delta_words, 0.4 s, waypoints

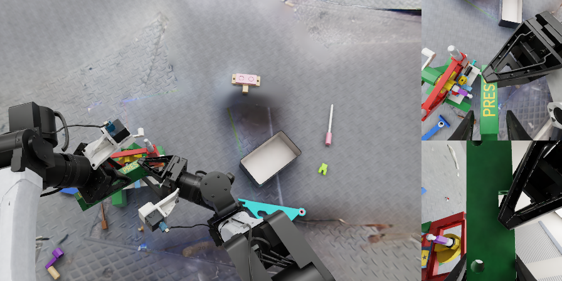R -148 620 171, -93 1 37, 11 -94 32, 48. L -188 589 150, 48 86 16, 63 -21 -75, 39. Camera 875, 0 93 36, 100 0 0

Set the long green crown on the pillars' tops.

R right 0 close 45 L right 6 down 6 away 5 tipaway 1 open 1
